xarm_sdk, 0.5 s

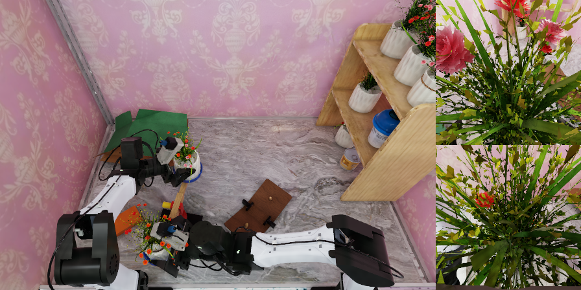R 110 228 180, 19 92 -35, 98 -21 0, 92. L 376 175 192, 44 -84 -32, -88 -47 0, 92. Camera -117 69 891, 62 0 -78, 0 -100 0
right.set_servo_cartesian([110.0, 227.7, 179.9, -179.2, -69.6, 77.2])
right.set_gripper_position(850)
left.set_servo_cartesian([375.8, 175.1, 191.7, -179.4, -71.3, -62.8])
left.set_gripper_position(850)

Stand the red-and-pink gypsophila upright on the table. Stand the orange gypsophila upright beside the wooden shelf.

right.set_servo_cartesian([110.0, 227.9, 178.6, -179.2, -69.5, 77.2])
left.set_servo_cartesian([378.2, 177.1, 179.7, -181.4, -70.0, -59.0])
